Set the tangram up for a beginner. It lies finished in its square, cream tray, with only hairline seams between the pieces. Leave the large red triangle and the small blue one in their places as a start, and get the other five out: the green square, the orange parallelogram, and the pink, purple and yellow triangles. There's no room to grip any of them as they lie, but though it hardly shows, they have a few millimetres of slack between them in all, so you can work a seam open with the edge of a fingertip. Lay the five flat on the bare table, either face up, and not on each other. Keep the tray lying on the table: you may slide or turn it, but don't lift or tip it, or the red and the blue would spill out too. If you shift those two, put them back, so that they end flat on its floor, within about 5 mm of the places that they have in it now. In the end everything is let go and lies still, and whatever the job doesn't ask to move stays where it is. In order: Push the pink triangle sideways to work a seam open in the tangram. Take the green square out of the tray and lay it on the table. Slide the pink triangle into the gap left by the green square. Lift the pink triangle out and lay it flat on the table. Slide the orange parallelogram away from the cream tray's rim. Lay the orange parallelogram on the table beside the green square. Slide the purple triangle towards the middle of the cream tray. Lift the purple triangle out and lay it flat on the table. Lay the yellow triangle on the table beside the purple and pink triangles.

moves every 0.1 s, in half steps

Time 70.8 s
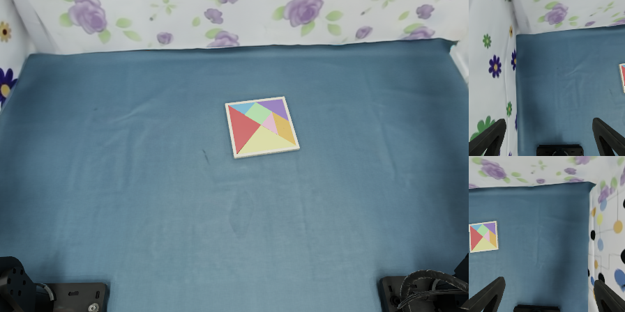C562 R598541322504587549600496498094 L418543325498590544600503497094

R487508502497488495495
R474514503495476490495
R463520506493468490494
R461524505493466488494
R463526506493468488494
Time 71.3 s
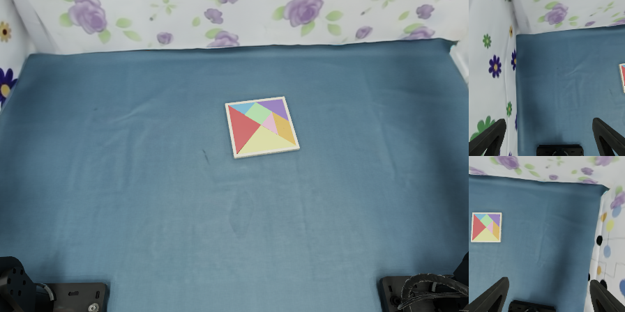C562 R592544323500588547599494513085 L418543325498590544600503497094

R464526508495468488494
R466522511497470489494
R467522513499470487500
R466522517499470487500
R466522517501470488500
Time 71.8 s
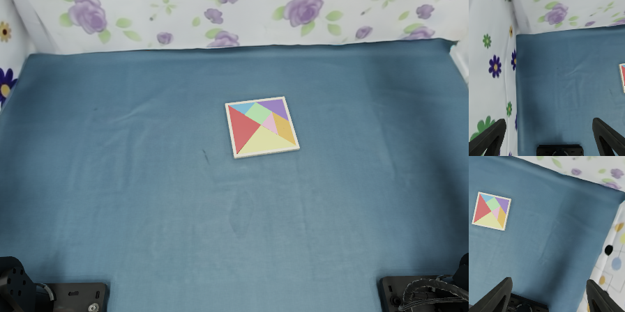C562 R583549323495591542594490533078 L418543325498590544600503497094

R467520520501470488500
R465522519501470488500
R465520519503470488500
R465522519503472490500
R466522517503472490500
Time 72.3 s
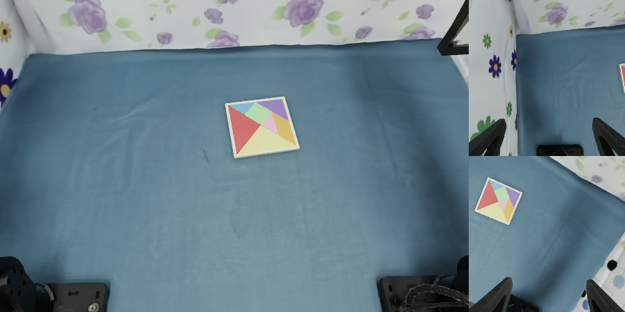C562 R576554324492592539586487550078 L418543325498590544600503497094

R465524519501472488500
R465524519501470488500
R465524519503470488500
R455534520501464488500
R440544520502456486500
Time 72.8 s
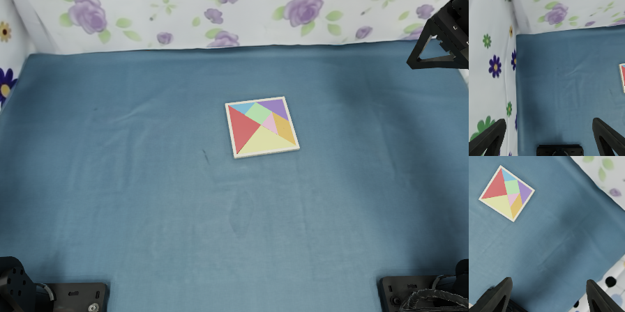C562 R567559325489593535573484566078 L418543325498590544600503497094

R455534520501466488500
R453536520501464488500
R450538523504460487500
R461530520503468488500
R451540517501464488500
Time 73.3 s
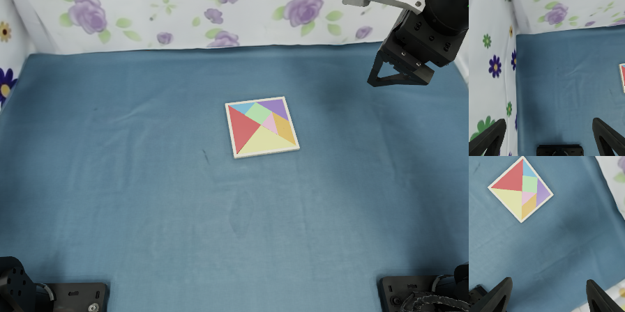C562 R557567327487595530554481582078 L418543325498590544600503497094

R449544519503462488500
R460536516503470490500
R454544516501466488500
R451548519503464488500
R460538516503470490500
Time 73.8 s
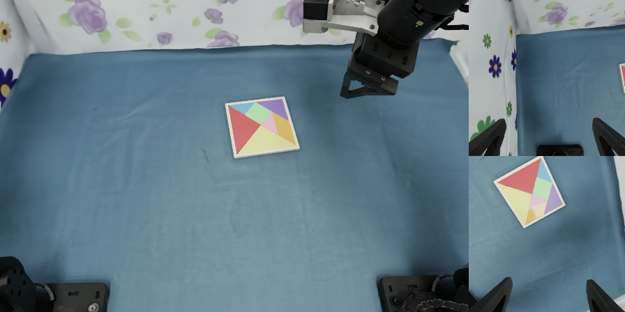C562 R547575329487596526535479591078 L418543325498590544600503497094

R456548515501468490500
R454552516501464488500
R463542514503472490500
R459552511501468490500
R459556513501466490500
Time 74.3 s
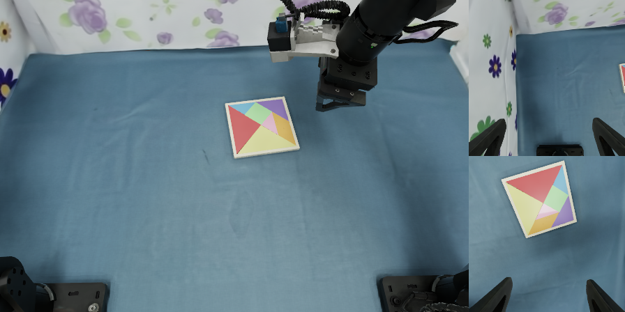C562 R539584330487596523516479596078 L418543325498590544600503497094

R467546513501472490500
R464558510499470489500
R464564510501466488500
R472550511503474490500
R473560507501472490500
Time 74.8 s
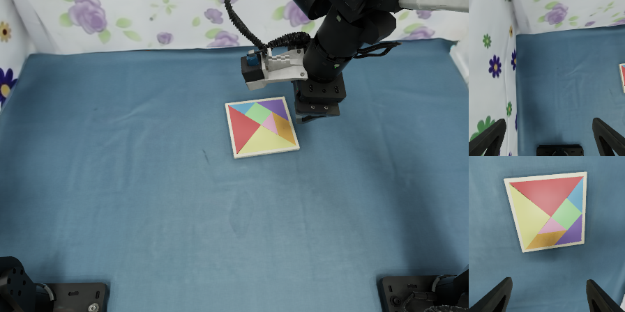C562 R532594331489597520498480598078 L418543325498590544600503497094

R476558510501474490500
R479556508500474492500
R482558505499474489500
R487550502499476489500
R489542503498478491500
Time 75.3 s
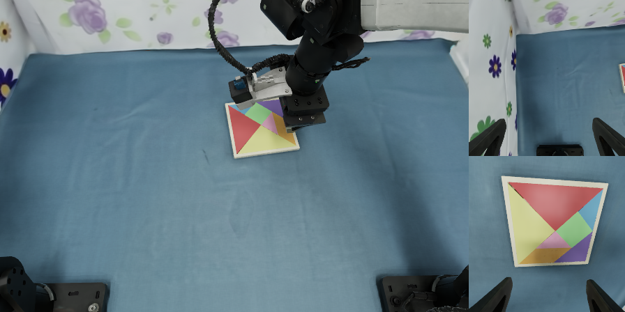C562 R528603332490598517483481597078 L418543325498590544600503497094

R493536502498482491500
R498532499498486493500
R501528498496490493500
R502530494496494493500
R504532493494496492500
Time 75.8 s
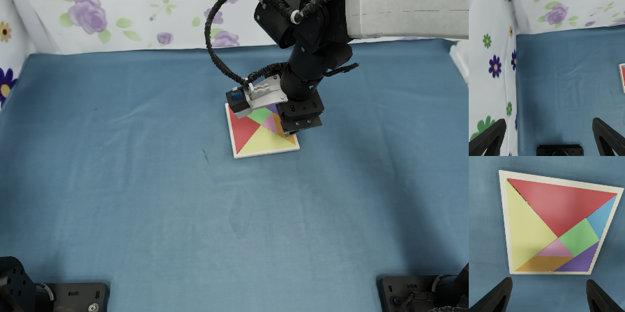C562 R528607333491598516478482596078 L418543325498590544600503497094

R504532493494496492500
R504528493494496492500
R504522493494496492500
R504516493495496494500
R504512495497496495500
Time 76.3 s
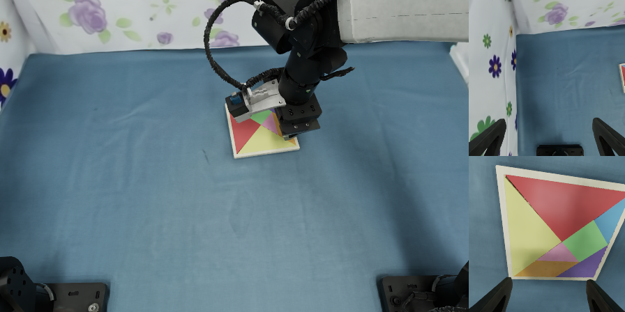C562 R528610333493599514477484596078 L418543325498590544600503497094

R504510495497496495500
R504510495497496495500
R502510494
R502508494
R501504496
